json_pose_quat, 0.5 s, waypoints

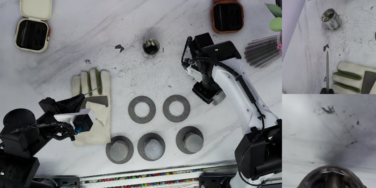R 320 -242 45, -30 -27 -92, 70 -71 -1, 59. L 295 163 193, 61 -57 -54, -78 -33 -53, 2. Camera 274 12 865, 5 -2 -100, -1 -100 2
{"right": {"position": [0.320, -0.242, 0.045], "rotation": [0.072, 0.905, 0.373, -0.193], "gripper": 0.059}, "left": {"position": [0.295, 0.163, 0.193], "rotation": [0.015, 0.663, -0.577, 0.477], "gripper": 0.002}}

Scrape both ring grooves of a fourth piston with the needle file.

{"right": {"position": [0.323, -0.241, 0.029], "rotation": [0.074, 0.906, 0.372, -0.186], "gripper": 0.019}, "left": {"rotation": [0.015, 0.662, -0.577, 0.477], "gripper": 0.000}}
